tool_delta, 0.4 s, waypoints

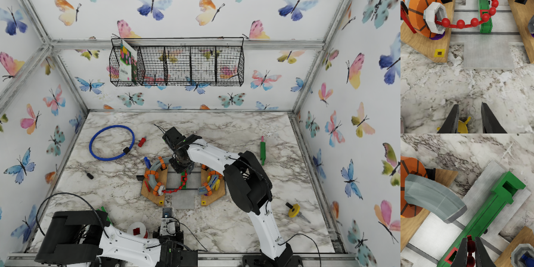R -76 817 490, -14 94 30, 80 -7 60, 12. L -104 844 251, 0 62 78, 100 -1 0, 29. Camera 883, 0 78 63, 100 0 0

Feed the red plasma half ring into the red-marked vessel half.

R498498504498494501488 L500500500500500500501
